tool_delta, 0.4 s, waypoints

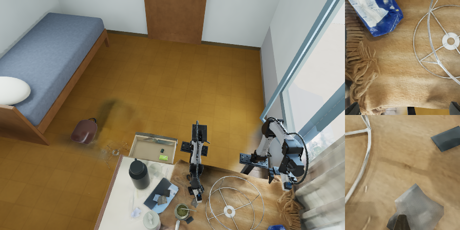R 165 1483 372, 10 70 -70, -99 0 -14, 0. L 605 1196 390, -10 88 -46, -97 1 23, 93. Camera 1500, 0 81 59, 100 0 0

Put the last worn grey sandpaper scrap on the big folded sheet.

R446525463496480501500 L500500500
